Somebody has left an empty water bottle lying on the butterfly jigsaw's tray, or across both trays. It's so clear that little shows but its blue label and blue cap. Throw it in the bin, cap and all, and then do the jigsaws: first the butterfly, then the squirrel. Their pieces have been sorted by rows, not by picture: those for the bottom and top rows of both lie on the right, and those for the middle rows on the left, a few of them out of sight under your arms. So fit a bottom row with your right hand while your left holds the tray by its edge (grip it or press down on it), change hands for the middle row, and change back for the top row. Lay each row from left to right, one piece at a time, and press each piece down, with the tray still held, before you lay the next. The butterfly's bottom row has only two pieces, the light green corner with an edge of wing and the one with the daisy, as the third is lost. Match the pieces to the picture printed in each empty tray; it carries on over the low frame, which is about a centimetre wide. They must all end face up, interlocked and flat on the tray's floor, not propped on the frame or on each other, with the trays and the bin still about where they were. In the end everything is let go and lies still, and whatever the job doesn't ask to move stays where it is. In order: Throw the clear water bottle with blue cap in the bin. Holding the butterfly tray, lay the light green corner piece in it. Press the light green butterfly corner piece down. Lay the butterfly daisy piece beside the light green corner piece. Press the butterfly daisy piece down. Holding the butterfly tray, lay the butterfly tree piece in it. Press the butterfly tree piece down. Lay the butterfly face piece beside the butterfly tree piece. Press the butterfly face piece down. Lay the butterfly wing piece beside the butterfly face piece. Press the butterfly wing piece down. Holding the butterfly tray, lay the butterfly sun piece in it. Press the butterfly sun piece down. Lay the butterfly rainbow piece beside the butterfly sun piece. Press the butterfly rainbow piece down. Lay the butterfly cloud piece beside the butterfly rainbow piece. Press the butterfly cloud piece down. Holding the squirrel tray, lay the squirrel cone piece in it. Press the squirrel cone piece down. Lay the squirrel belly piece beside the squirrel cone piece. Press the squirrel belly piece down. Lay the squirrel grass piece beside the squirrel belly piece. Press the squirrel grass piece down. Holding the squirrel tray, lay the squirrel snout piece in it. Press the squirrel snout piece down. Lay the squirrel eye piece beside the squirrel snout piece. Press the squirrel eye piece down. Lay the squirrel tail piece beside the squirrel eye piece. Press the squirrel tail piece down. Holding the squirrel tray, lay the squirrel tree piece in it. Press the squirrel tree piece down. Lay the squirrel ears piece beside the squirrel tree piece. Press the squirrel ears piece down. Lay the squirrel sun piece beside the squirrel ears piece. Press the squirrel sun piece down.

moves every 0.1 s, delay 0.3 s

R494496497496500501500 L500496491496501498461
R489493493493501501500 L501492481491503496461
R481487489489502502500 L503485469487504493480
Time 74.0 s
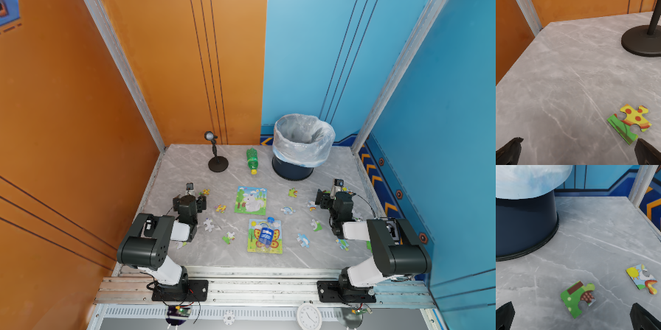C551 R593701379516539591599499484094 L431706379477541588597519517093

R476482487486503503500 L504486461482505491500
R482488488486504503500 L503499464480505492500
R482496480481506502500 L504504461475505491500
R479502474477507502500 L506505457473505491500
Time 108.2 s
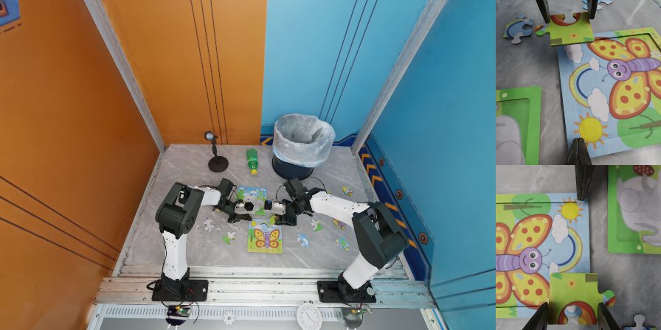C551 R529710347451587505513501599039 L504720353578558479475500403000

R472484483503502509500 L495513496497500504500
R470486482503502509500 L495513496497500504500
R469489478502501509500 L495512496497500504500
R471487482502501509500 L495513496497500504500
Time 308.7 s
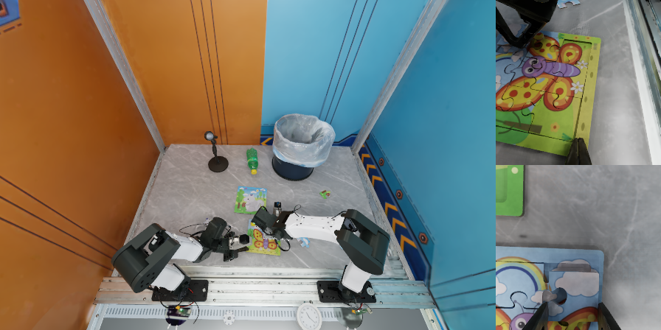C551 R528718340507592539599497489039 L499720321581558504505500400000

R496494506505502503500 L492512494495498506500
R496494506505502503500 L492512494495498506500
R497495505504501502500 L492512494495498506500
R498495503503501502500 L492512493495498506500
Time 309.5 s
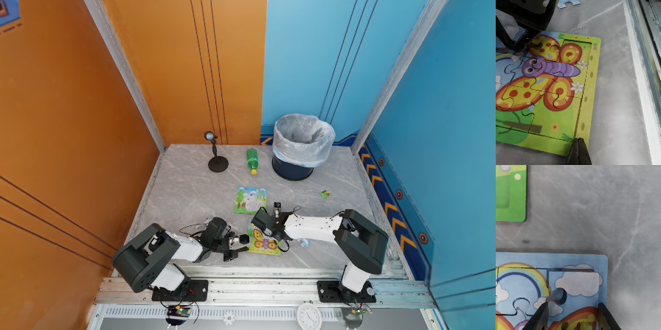C551 R528718341507590542599499487039 L499720321581558504505500400000

R499497500 L492512494495498506500
L492512493495498506500
L492512493495498506500
L492512493495498506500
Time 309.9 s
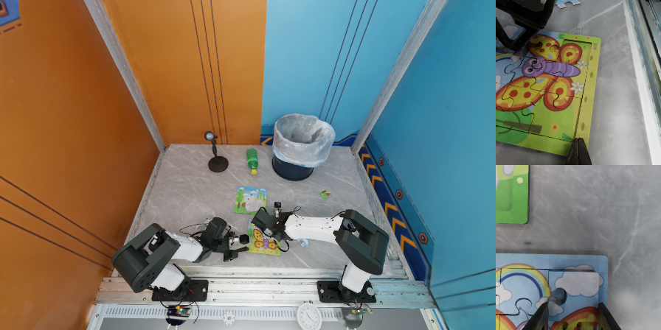C551 R527717341506590543599500487039 L499720321581558504505500400000

L492512494495498506500
R499501499 L492512494495498506500
R498501499500499500500 L492512494495498506500
R499502499 L492512493495498506500
R499503500 L492512493495498506500
R500504500 L492512493495498506500
R500504500 L492512494495498506500
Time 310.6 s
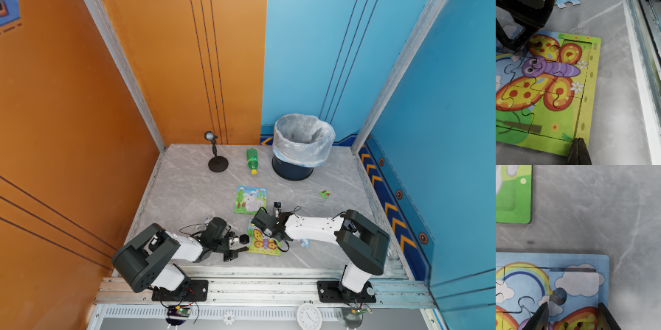C551 R527717341505590543599500488039 L499720321581558504505500400000

R500504500 L492512494495498506500
R499504500 L492512494495498506500
R499504500 L492512493495498506500
R500504500 L492512493495498506500
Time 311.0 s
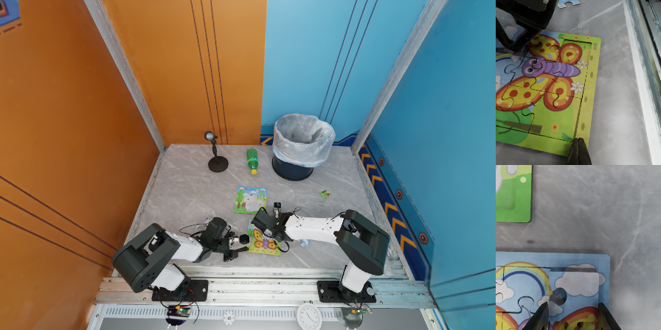C551 R527717341505590543599500488039 L499720321581558504505500400000

R500504500 L492512493495498506500
R501504500 L492512494495498506500
R501504500 L492512494495498506500
R501504499 L492512494495498506500
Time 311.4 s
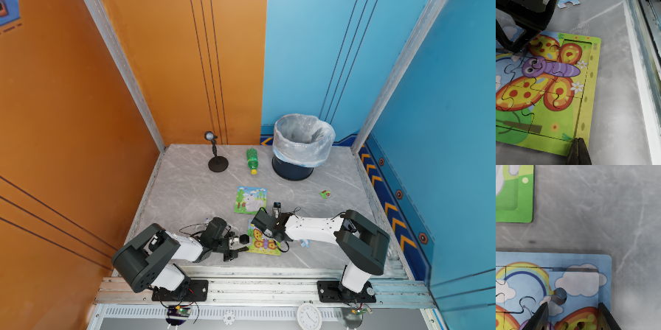C551 R527717341505590543599501488039 L499720321581558504505500400000

R501504499 L492512493495498506500
R501503500 L492512493495498506500
R501503500 L492512493495498506500
L492512494495498506500
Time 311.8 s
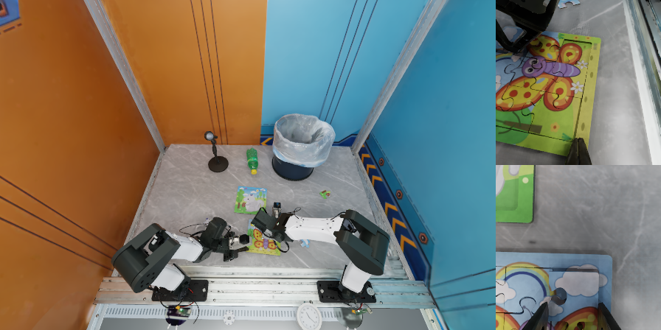C551 R527718341504590544599501488039 L499720321581558504505500400000

L492512494495498506500
L492512494495498506500
L492512493495498506500
L492512493495498506500
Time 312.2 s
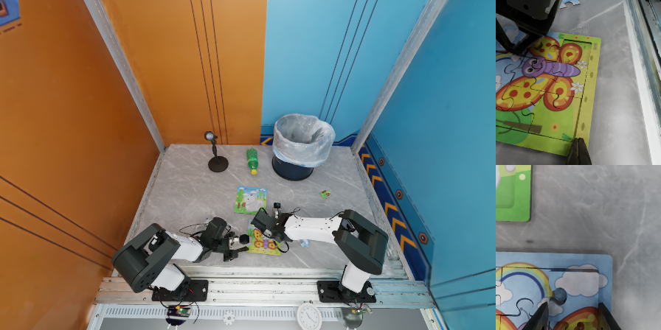C551 R527718341505590543599500488039 L499720321581558504505500400000

L492512493495498506500
R500500500500500499514 L492512494495498506500
R500500500500500499506 L492512494495498506500
L492512494495498506500
L492512493495498506500
R500498500 L492512493495498506500
R500498500 L492512493495498506500
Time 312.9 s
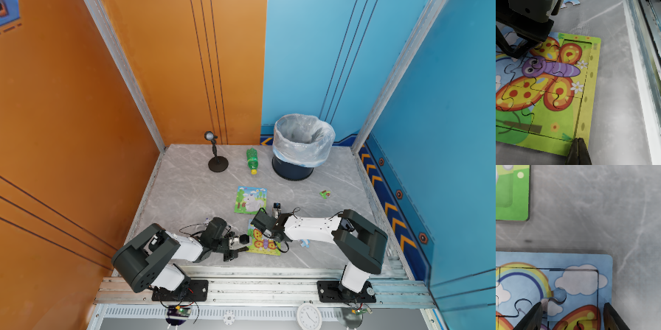C551 R527719341506590543599500488047 L499720321581558504505500400000

R499498500 L492512494495498506500
R499493501498500501500 L492512494495498506500
R498489501495500501500 L492512494495498506500
R498487501490500502500 L492512493495498506500
R498488501485500503500 L492512493495498506500
R502494499482500503500 L492512493495498506500
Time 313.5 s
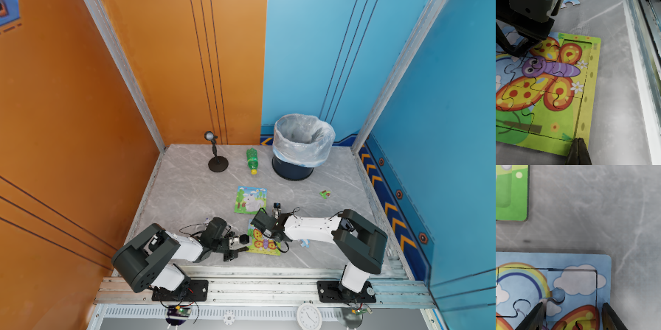C551 R527718341506590543599499488047 L499720321581558504505500400000

R503500496479500502500 L492512494495498506500
R502508492483499501495 L492512494495498506500
R501511490488498501495 L492512494495498506500
R500511490492498501494 L492512493495498506500
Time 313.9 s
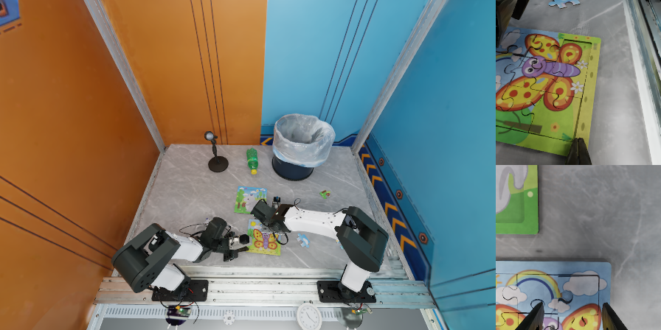C551 R527714344504595532599500486047 L499720321581558504505500400000

R499510492494499502494 L492512493495498506500
R500511493495499501494 L492512493495498506500
R500511494496499501494 L492512494495498506500
R500510495496499501494 L492512494495498506500
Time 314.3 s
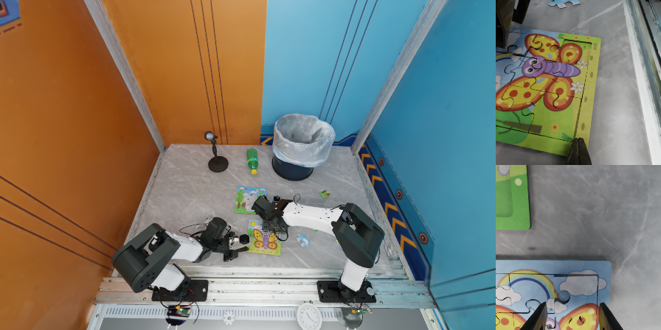C551 R527716343504597526599499486039 L499720321581558504505500400000

R500510495496499502494 L492512494495498506500
R500509495496499502494 L492512493495498506500
R500508495497500502494 L492512493495498506500
R500508495496500501494 L492512493495498506500
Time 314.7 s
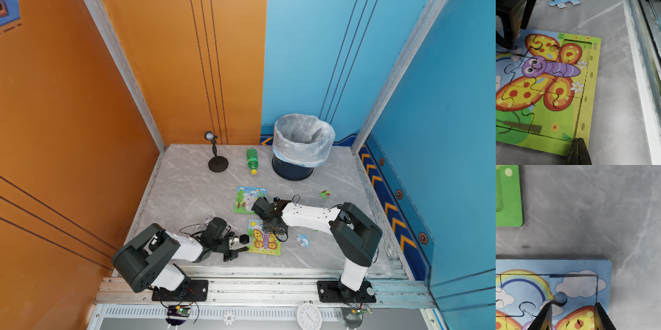C551 R527717343505597525599498486032 L499720321581558504505500400000

R502509494496500501494 L492512494495498506500
R502511495495500500494 L492512494495498506500
R502512496495500500494 L492512494495498506500
R502511497495500500494 L492512493495498506500
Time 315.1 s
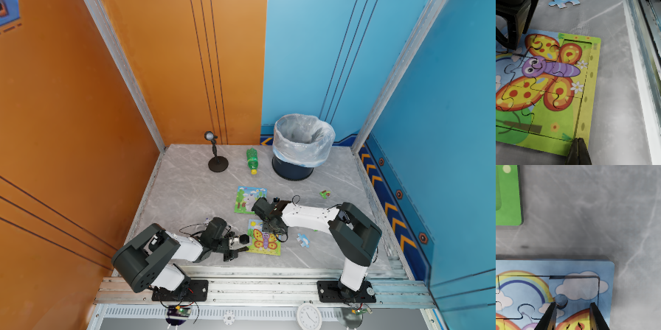C551 R527718343505597524599498487025 L499720321581558504505500400000

R503512496495500499494 L492512493495498506500
R505514495494500498494 L492512493495498506500
R506513495494500498494 L492512494495498506500
R506513494494500498494 L492512494495498506500
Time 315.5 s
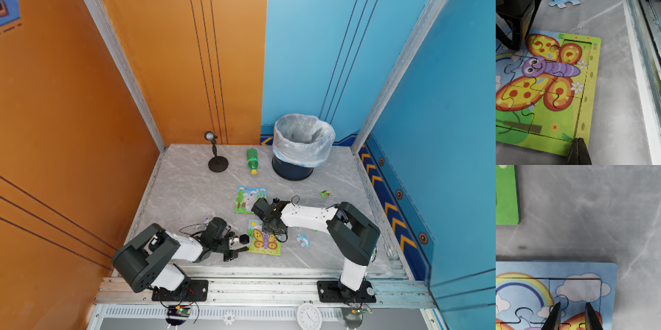C551 R527719343505597524599498487017 L499720321581558504505500400000

R507513494494500498495 L492512494495498506500
R507513494494501498495 L492512493495498506500
R508513493494501498495 L492512493495498506500
R508513493494501498495 L492512493495498506500
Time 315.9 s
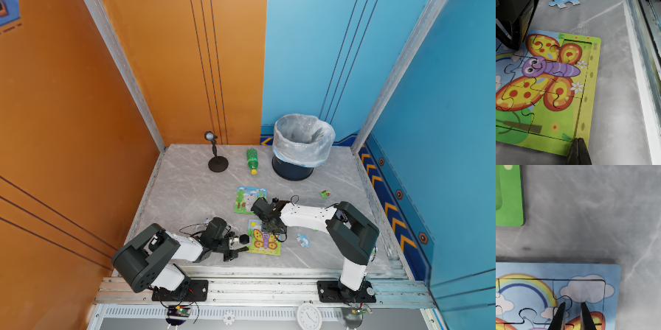C551 R526719343505597524599498487010 L499720321581558504505500400000

R508513493494500498500 L492512494495498506500
R507513492495500498500 L492512494495498506500
R507513492495500498500 L492512494495498506500
R507513492495500498500 L492512493495498506500
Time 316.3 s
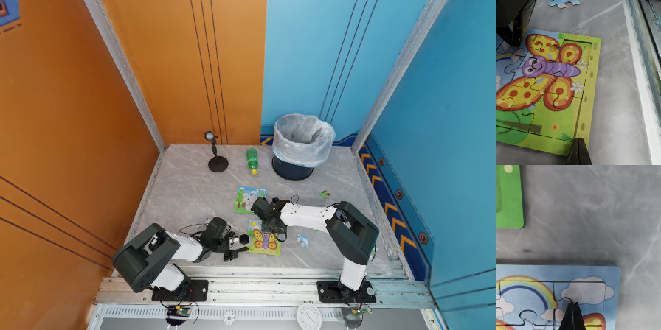C551 R526719343504597524599499487000 L499720321581558504505500400000

R507513492495500498500 L492512493495498506500
R507513492495500498500 L492512493495498506500
R507513492495500498500 L492512494495498506500
R507513492495500498500 L492512494495498506500
R507513492495500498500 L492512494495498506500
R498493500500500503500 L496497497501499500500
R489472508506500508500 L500482500506500495500
R488470509506500508500 L500474500506500496500
R488467510507500509500 L503468502505501496500
R497468513506498508500 L508468507506501494500
R509472515505496505500 L512471510507502493500
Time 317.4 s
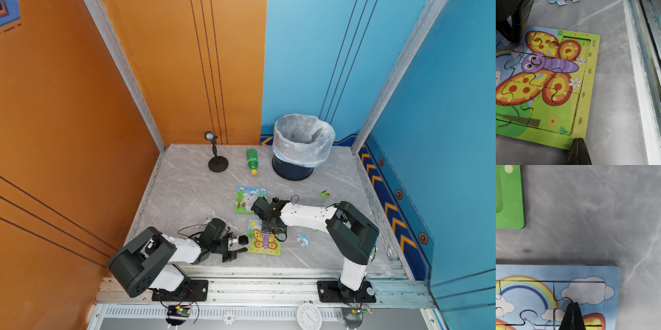C551 R526718344503597525599500487000 L497720319580560505506500400000

R522473520505494503500 L514474513507502492500
R531476521504491502500 L517472515509502490500
R529480516503490502500 L518469517510503489500
R529484515503488502540 L519469518511503489500
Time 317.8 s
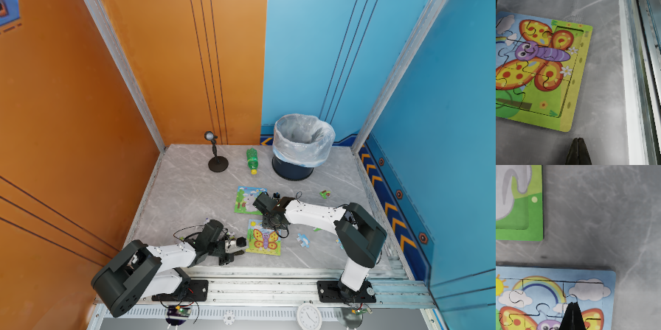C551 R528712349499596529599504488000 L494719316577564503507496400000

R528487516503486502540 L517471515510502489500
R530487519504486502538 L513477510508502491500
R529487522505485503516 L508482511505503493500
R528487523506484504508 L505485516503503495500
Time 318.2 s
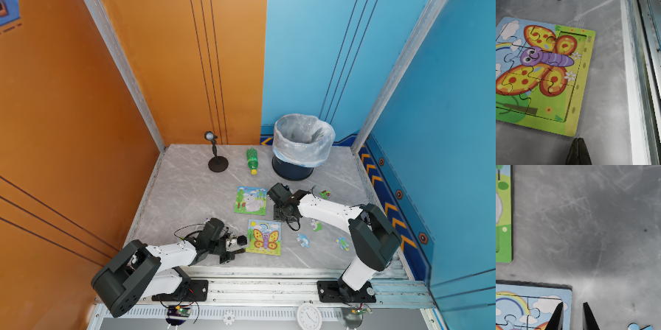C551 R540709354500596529600501495038 L496716319579561506507500400000

R527487523506484504500 L502487520501502497500
R527488524506483504500 L498492524499503500500
R526488525507483504500 L495496525497505502500
R527489525508483504500 L493498528496505502500
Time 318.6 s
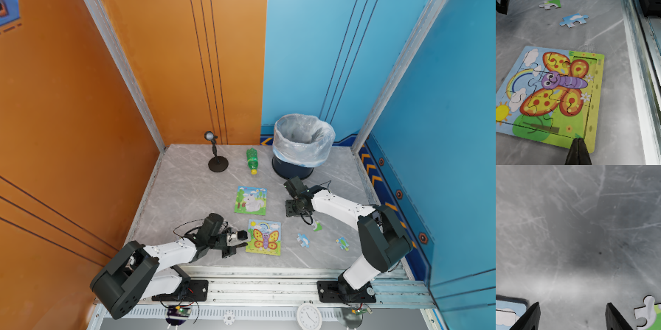C551 R554709360499596529600500504053 L499709325583555509507506400000

R526491524508483503500 L493499528496506502500
R526492524508483503500 L492501527495507502500
R525494525507483503500 L492501528495507502500
R514495520506486503500 L494503516495507502500
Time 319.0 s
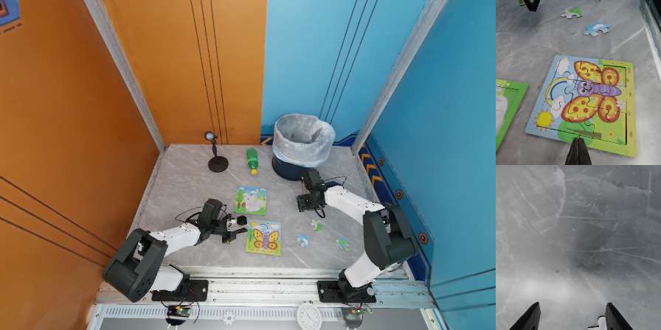C551 R565709366496595531599500512053 L498706337583555509506507400000

R514495522506486503500 L494504515494507501500
R516492527508486504500 L494505517493507501500
R523491532509486504500 L492504527493506501500
R518491527509489504500 L494504517493505501500
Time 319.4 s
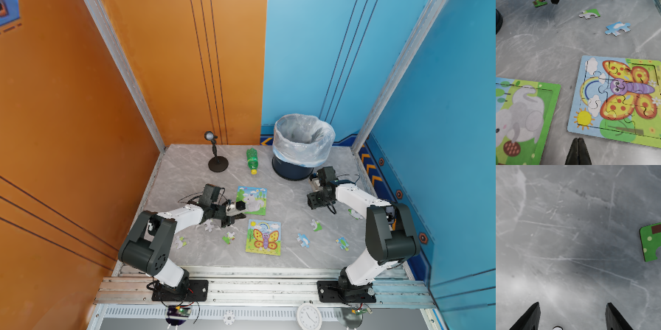C551 R577711370493595531597499524053 L497704351583556506502508400000

R516492526509487504500 L494504514493505501500
R517492527509486504500 L494506515492505501500
R523493531509486504500 L493506526492505501500
R518492526509489503500 L494507517492504501500
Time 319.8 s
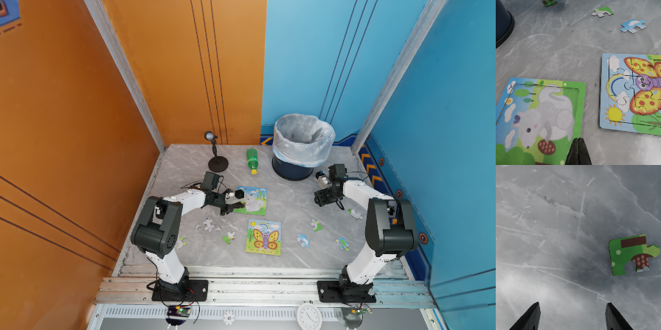C551 R586712375490594532595500531053 L495703362582557504499508400000

R512492523509489503500 L494508515491504501500
R508493521508489504500 L494509515490505501500
R510494523508489504500 L493509525490505500500
R509493519508492504500 L493509515491504500500
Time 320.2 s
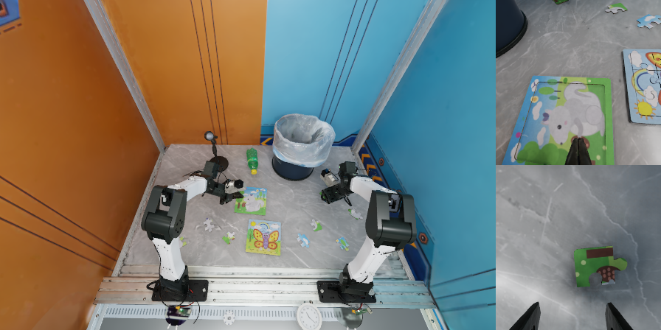C551 R595714380487593533592499538053 L494702374581558502496509400000

R502491514507494504500 L493510512490504500500
R495488512507495504500 L495510513489504500500
R493488512506496504500 L495511524490504500500
R494488512506497503500 L494512513489503500500
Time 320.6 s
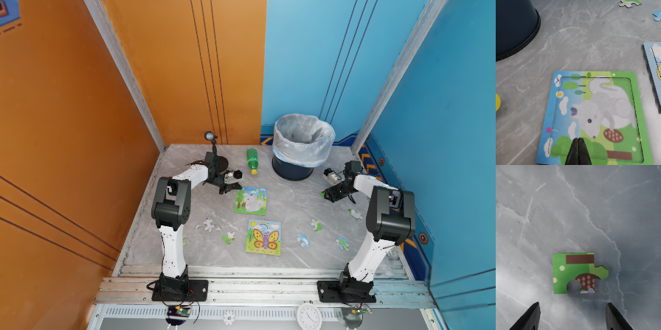C551 R599715383484593534590499544053 L492702386581559499493508401000

R494488511506497503500 L494514507488503500500
R494489510505498504500 L495514503488503500500
R495490509505498503500 L496513507489503500500
R496492507504499502500 L496513499489502500500
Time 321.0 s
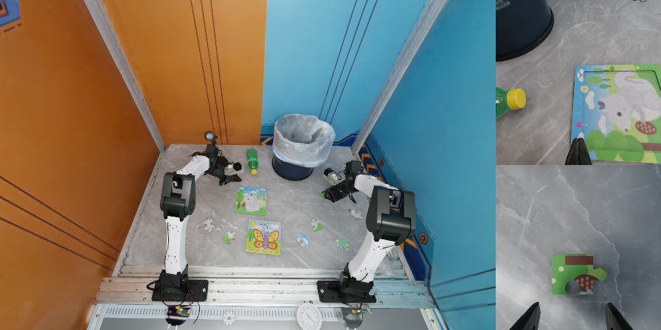C551 R599715383483592535589499545053 L491703397580560497490508401000

R498500504 L497517490488502499500
R499505502 L498520484489501499500
R500508500 L500522485490501499500
R500512498 L500523487490501499500
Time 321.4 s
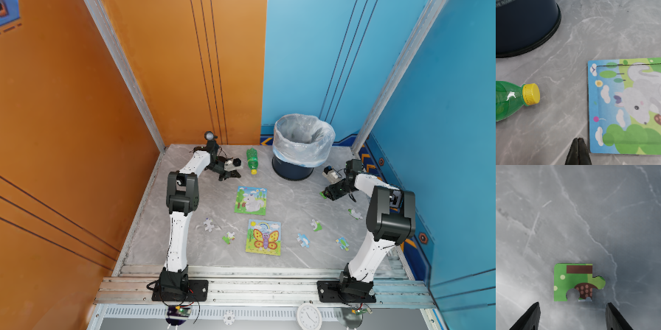C551 R598713386481591538589500546053 L490705403580560496488508401000

R499513495 L500521487490501499500
R499515493 L500522487490500499500
R499516492497500500500 L500521488491500499500
R499516493 L500521488492500499500
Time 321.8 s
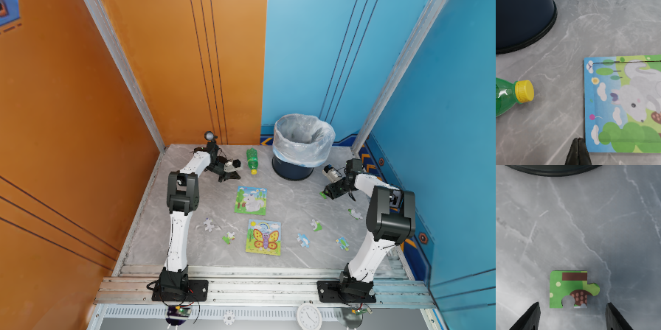C551 R598713387481589541588498547053 L490707402579560494487506401000

R499517492497500500500 L500522488491500499500
R499514493497500500500 L500521487491500499500
R499512492497500500500 L500518487491500499500
R499510493497500500500 L500517487491500499500
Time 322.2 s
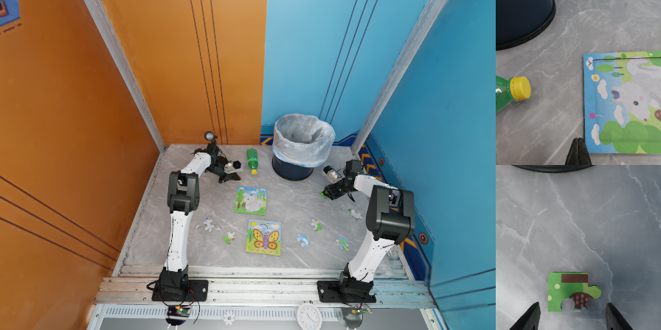C551 R598715387481589541588498547053 L490709403580560494487507401000

R499510493497500500500 L500516487491500499500
R499510492497501501500 L500515487491500499500
R499510492497501501500 L500515486490500499500
R499509493497501501500 L500514488491500499500
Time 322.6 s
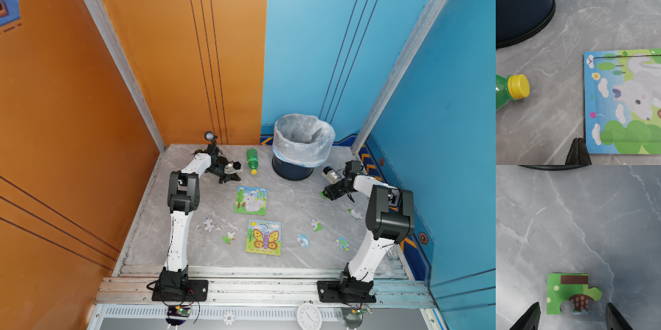C551 R598715387481589541588498547053 L490710403580560494487507401000

R500506496 L500509491493500499500
R500502498 L500503494496500499500
L500499497
L499498498
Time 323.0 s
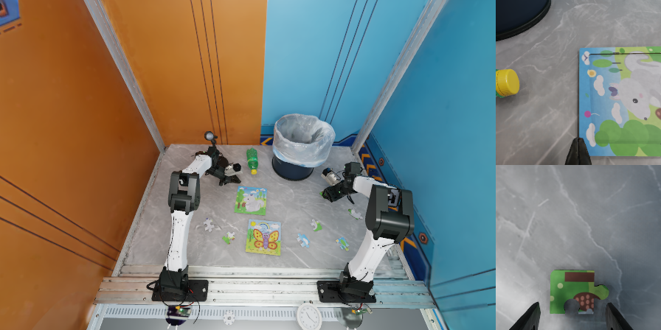C551 R598718386480590539588499547053 L490714401580559491487501401000

L499498500
L499498500
L499498501
L500498501
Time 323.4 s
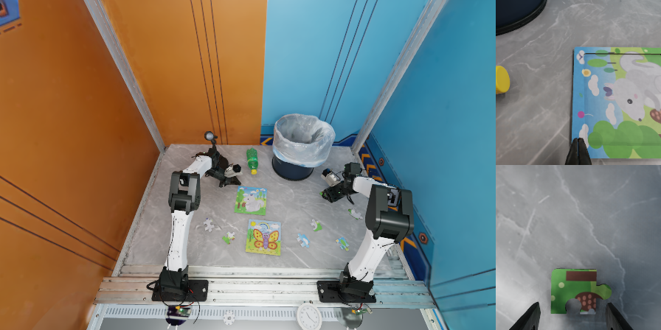C551 R598718385480590538588500547053 L490714399580559489487499401000

L500498501
L500498501
L500498501
L500498501
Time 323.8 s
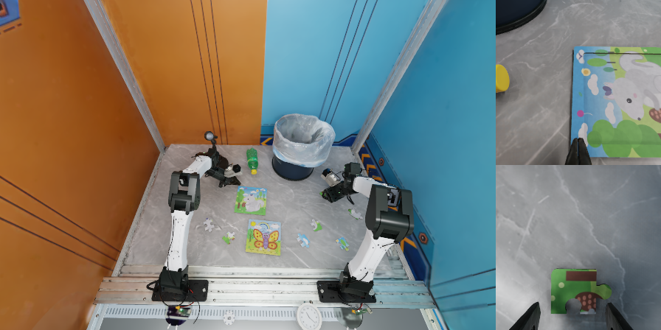C551 R598718385480590538589500547053 L490714399580559489487499401000

L500498501
L500503501
L500507500
L500509500
R501502500 L500511501
R501504499 L500510503
R501505500 L500510503
R501506500 L500512502
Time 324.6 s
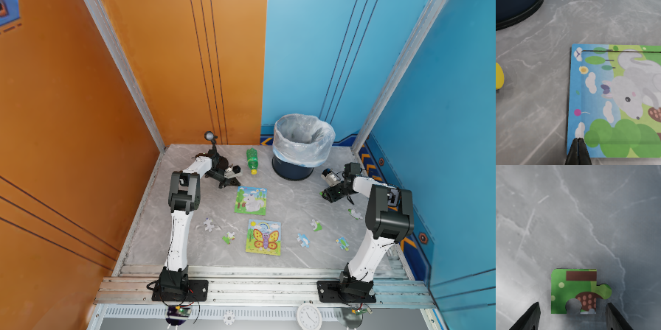C551 R598718385480590538589500546053 L490716398580559488487498401000

R502505501 L500512501
R501506501 L500513501
R501506501 L500513500
R501506501 L500513500
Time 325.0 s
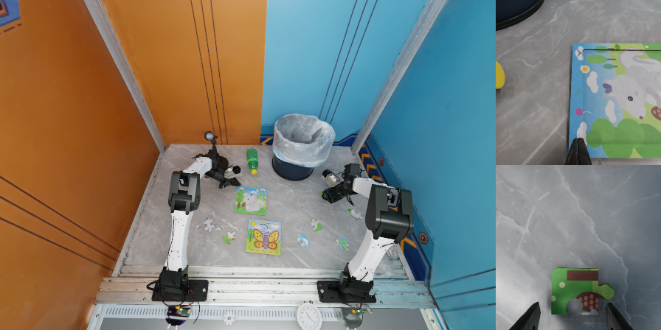C551 R598719385480590539589500546053 L490716399580559489487500401000

R501506500 L500513500
R501506500 L500512500
R501506500 L500512500
R501506499 L500512500
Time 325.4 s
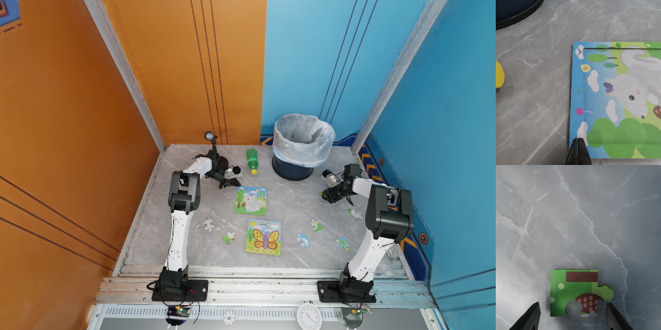C551 R598719385480590540589499546053 L490717399580559490487500401000

R501505499 L500510499
R501502500 L500506500
hold
hold
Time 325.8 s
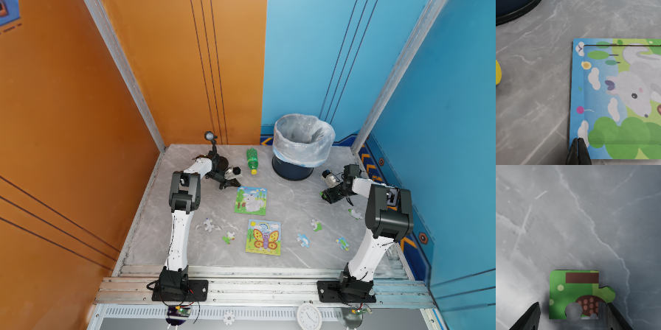C551 R598720385480590539589500546053 L490719399580559489487499401000

hold
R501500500500499499495
R501500500500499499495
R501500500500499499494
R501500500500500499494
R501500500500500499494
